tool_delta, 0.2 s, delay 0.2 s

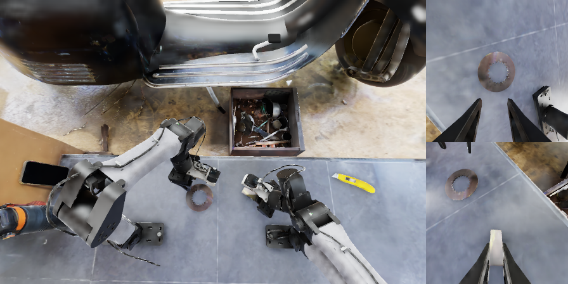R 126 742 45, -58 78 22, 50 14 85, 18. L -81 718 80, 15 88 -45, -34 -38 -86, 43. Camera 775, -1 95 30, 100 1 0

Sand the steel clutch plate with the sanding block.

R531542473511516476487 L513498488521482511517
